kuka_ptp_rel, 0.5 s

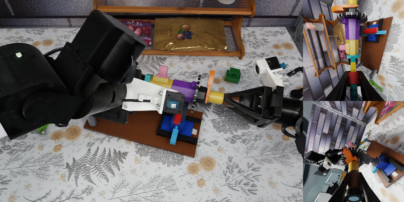R joints -8 84 21 57 -82 64, 275 -174 173, 28 96 -2, 31 -11 -94, 23. L joints -54 80 72 -40 -20 62, 270 33 228, 65 -30 -70, -68 18 -71, 30. Camera -30 4 590, 59 -2 -81, -2 -100 1

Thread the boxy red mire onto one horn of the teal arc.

R: GRIP(0.0)
L: PTP_REL {A1 -2.71, A2 6.05, A3 4.51, A4 -3.20, A5 -6.33, A6 -3.89}
L: GRIP(27.7)
